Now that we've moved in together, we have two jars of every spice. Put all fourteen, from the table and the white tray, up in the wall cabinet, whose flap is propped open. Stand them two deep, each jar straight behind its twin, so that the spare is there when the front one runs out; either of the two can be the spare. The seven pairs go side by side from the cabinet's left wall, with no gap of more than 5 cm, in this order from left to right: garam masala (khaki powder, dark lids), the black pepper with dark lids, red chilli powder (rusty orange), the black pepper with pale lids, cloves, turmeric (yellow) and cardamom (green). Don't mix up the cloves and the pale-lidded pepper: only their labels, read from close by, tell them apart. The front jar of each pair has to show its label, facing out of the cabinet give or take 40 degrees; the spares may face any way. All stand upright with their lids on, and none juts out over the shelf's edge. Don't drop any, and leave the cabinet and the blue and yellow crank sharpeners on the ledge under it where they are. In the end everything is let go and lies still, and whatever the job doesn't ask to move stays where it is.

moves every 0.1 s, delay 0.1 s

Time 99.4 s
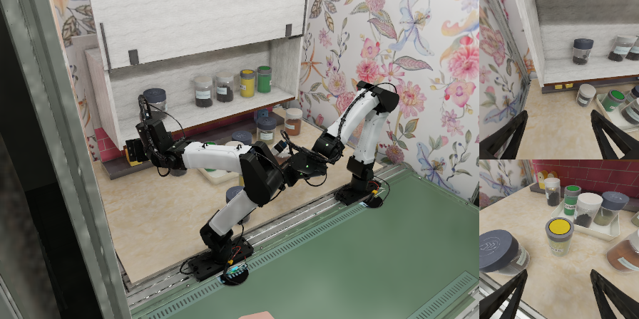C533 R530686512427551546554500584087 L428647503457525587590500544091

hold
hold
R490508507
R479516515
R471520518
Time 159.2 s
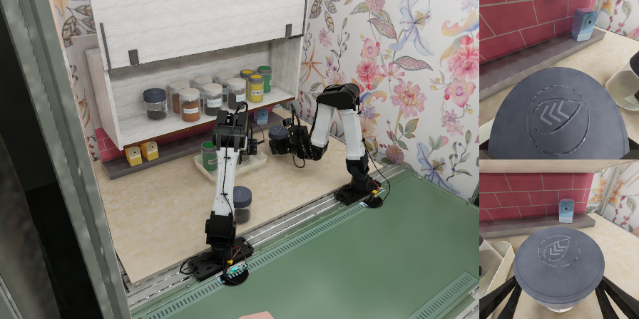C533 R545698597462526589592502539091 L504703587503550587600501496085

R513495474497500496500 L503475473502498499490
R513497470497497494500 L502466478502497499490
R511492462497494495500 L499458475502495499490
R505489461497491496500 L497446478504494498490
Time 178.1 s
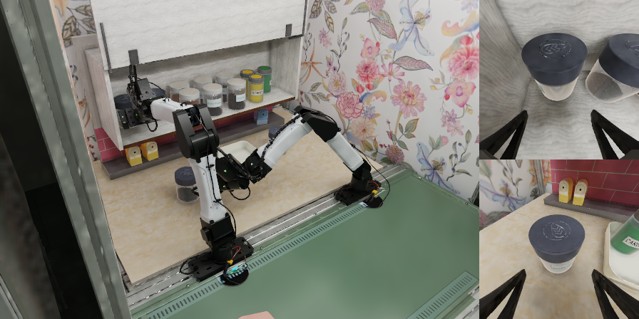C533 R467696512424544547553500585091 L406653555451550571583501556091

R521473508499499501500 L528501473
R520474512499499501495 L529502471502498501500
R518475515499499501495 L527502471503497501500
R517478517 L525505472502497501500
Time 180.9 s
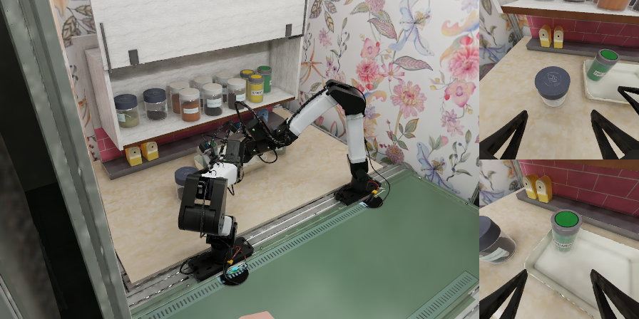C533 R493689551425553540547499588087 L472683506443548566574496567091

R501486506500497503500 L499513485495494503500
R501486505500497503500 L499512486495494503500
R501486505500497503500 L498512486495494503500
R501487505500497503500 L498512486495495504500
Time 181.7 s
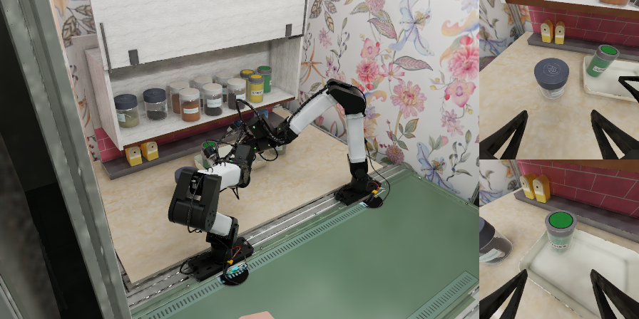C533 R494689554425554539546499589087 L476685504441549565572494569091

R500487500500498503500 L492507491494497505500
R500487501500498503500 L492507491494497505500
R501489501500498503500 L493506493495498504500
R500493501 L495504495497499503500
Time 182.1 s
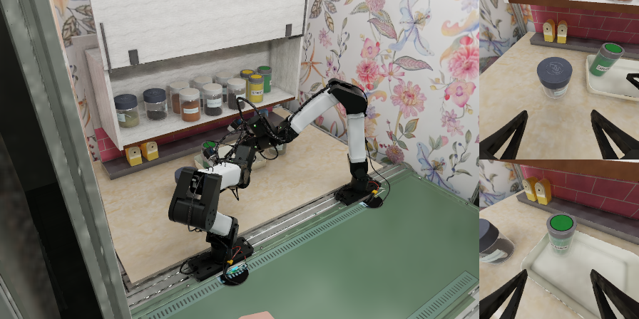C533 R494687554424552538545500589087 L475686503439549563571497571091

L498501497
hold
hold
hold
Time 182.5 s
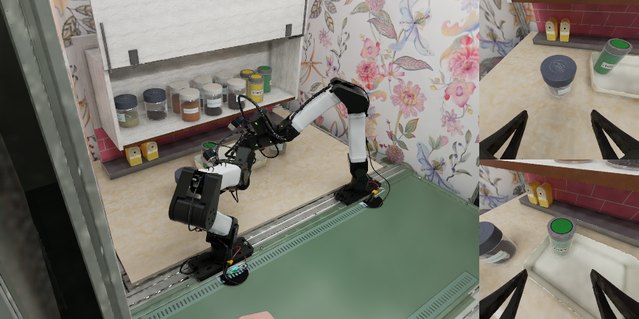C533 R494686554423551537544501590087 L474688501438549561570500571091

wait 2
R489508507 L491506510
R477515513 L481512520
R474517515 L481514522
R469519517 L485515529501505498500
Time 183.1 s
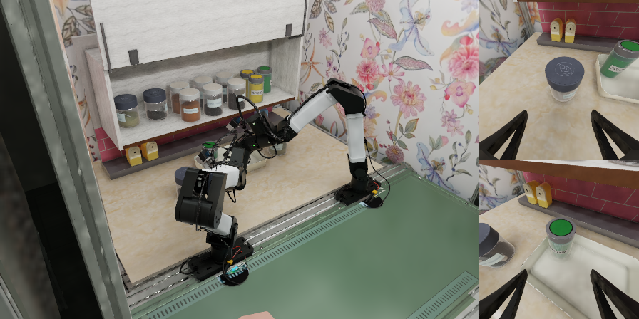C533 R491688556423551538544501590087 L468690502434549557566502575091

R466516517500500500500 L488512537504508498500
R469510514 L490508534505507498500
R468514515 L489507536506508498500
R469518515 L487505540508508498500
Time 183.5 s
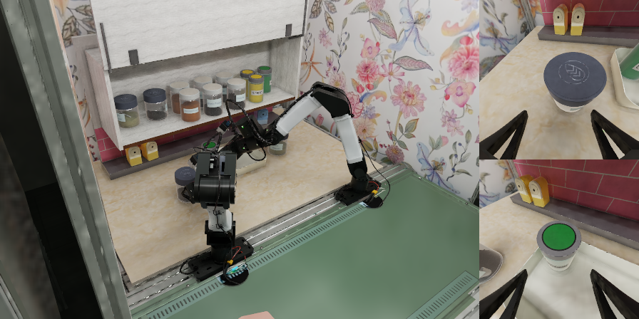C533 R482693561424552538545501589087 L461698507433552553565507576091

R471516514 L489504535508507498500
R475518513 L490503534507507499500
R477517511 L491498535509507499500
R478515509 L491498532508506499500
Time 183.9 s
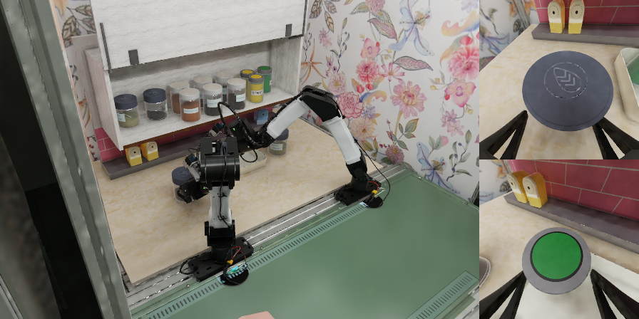C533 R474698565424552539545501589087 L455703514434553554566506574091

R482515508 L493494530508506500500
R489511505 L498488526509506500500
R492507503 L501486522509506500500
R495505502 L503487518507505499500
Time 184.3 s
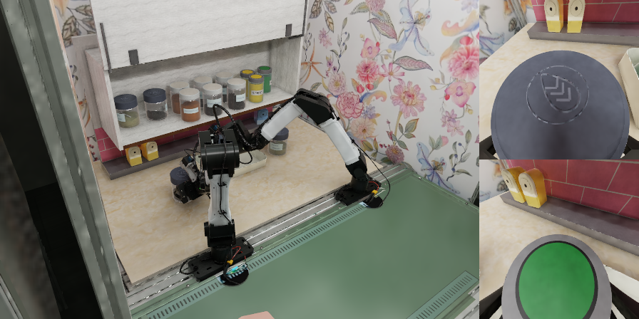C533 R470701567423552538545501589087 L452705517435552556567505574091

R495505502 L503489515506504499500
R495505502500501499461 L502490514505504499473
R496506501500501499461 L502491513505504499473
R499505501500500499480 L502491512505503499482
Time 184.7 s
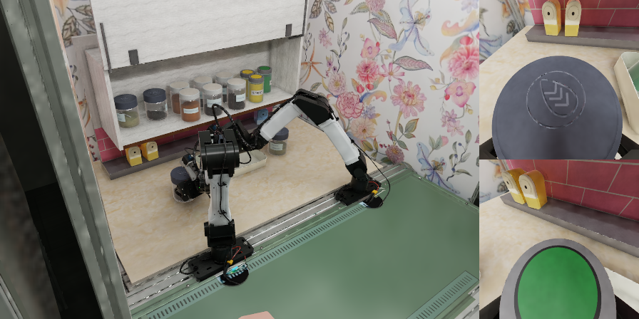C533 R469701567423551538545501589068 L453704519436551558569504572084

R501505500499500499481 L501492510505502500482
R501505499499500499481 L500492508504501500482
R501505500500500498481 L499494505
R505497496 L502490500
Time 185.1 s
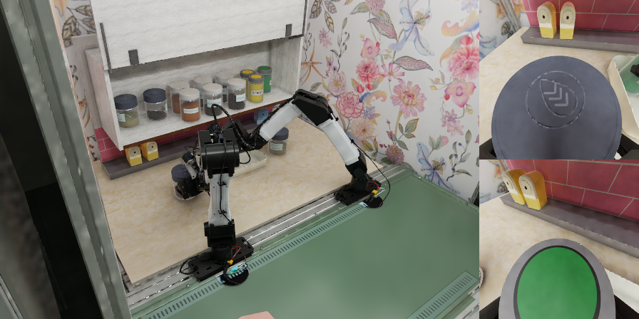C533 R468701568423551538545501589068 L453703521438550561571501571084

R509490492500500499490 L505485496
R514478487 L505473494
R520467484499500499490 L503463494
R528458487499502500490 L500461496
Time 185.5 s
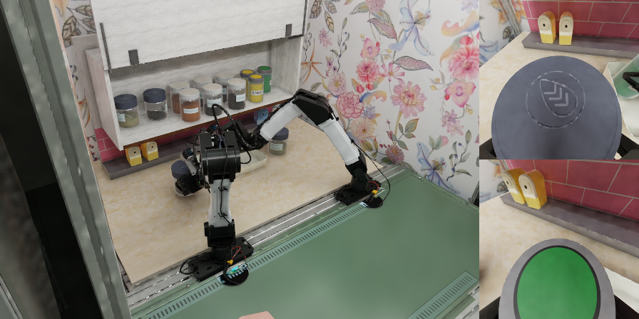C533 R470701567424552538545500589068 L454697522439548563571499570084

R531449492500503502490 L498467494496500500490
R539437502501506505490 L497472493493503499490
R545428511502508508490 L498471495492506499490
R533437512502507509490 L499482495493505499490
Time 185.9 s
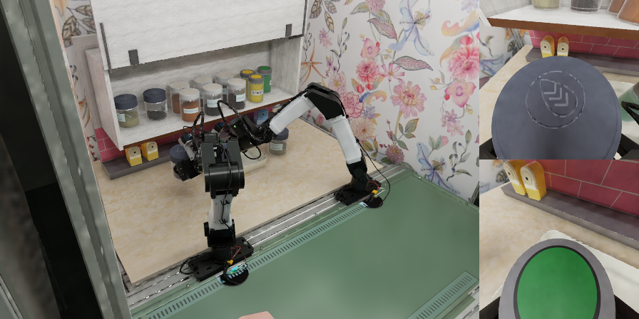C533 R481695564428558537545499589068 L453682523439545565572497569084

R534440518502507509490 L501482499494508500490
R538446521502507507490 L502484501494510499490
R544452521502507505490 L500481503494510499490
R543450522502507506490 L500476506497510500490
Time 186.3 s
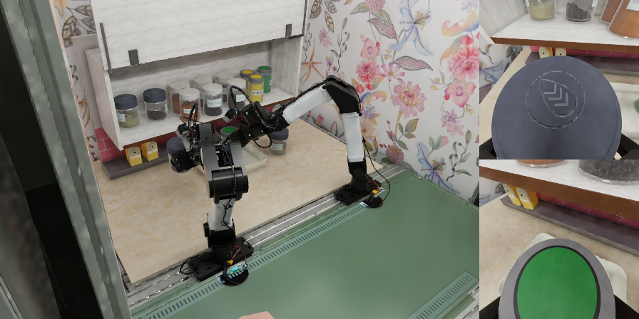C533 R492684570429557542551499586068 L451675524443548567576499565084

R535450519503506507490 L502479506498510500490
R534454518503505507490 L503484505497511500490
R535458518503505506490 L503484505497511500490
R535460518503504505490 L503484507498510500490
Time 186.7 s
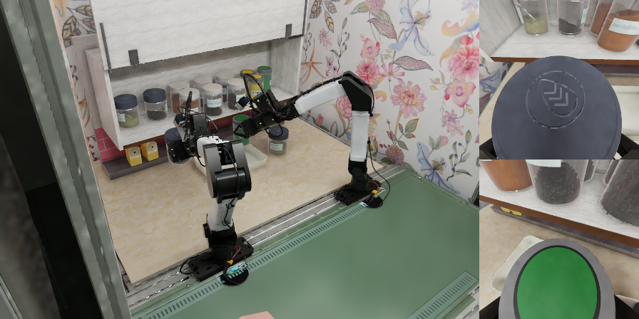C533 R503675578432556547557500582068 L449668527449548571581500558084

R536460519503504505490 L502484508498510499490
R535459519503504506490 L502486508498511499490
R535461517503504505490 L501488507497511499490
R535462518503504505490 L502488508498511499490
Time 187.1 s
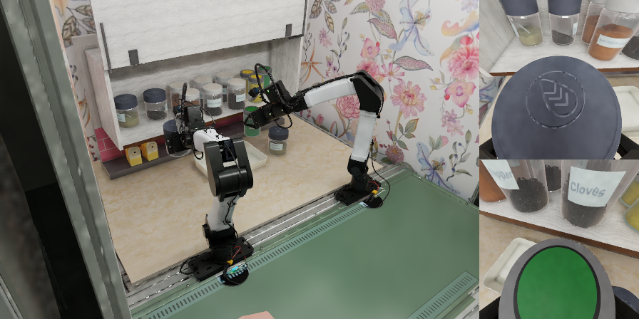C533 R514668586435556552563500578068 L448661530454548575586500552084

R535462518504504505490 L503487509498511499490
R535462518504504505490 L504487509498511499490
R534460518504504505490 L503487508498511499490
R534458519505503506490 L503487508498511499490
